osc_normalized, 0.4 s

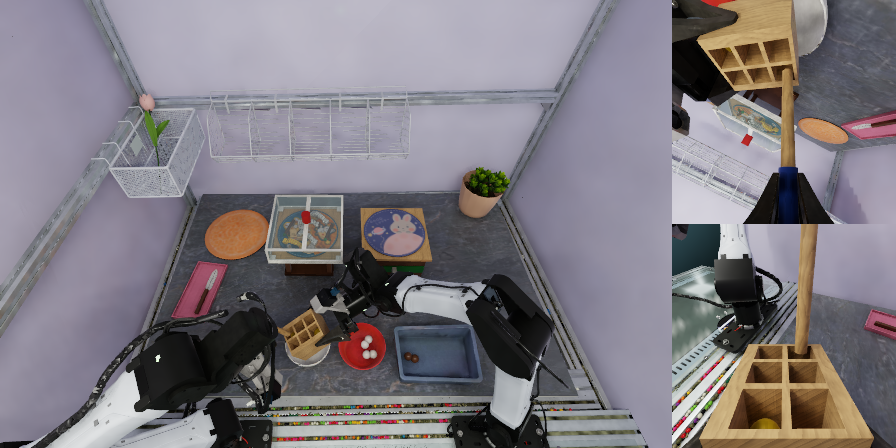R 195 107 145, -41 85 -32, 90 43 -1, 70. L 158 205 252, 67 -14 -73, -25 88 -40, 13. Camera -113 52 887, 64 0 -77, -2 -100 -1

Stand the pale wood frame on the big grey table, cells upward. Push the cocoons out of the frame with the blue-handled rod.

[0.000, 0.000, 0.000, 0.000, 0.000, 0.000, 0.01, 0.025, -0.032, -0.044, 0.041, 0.025, 0.013, 1.00]
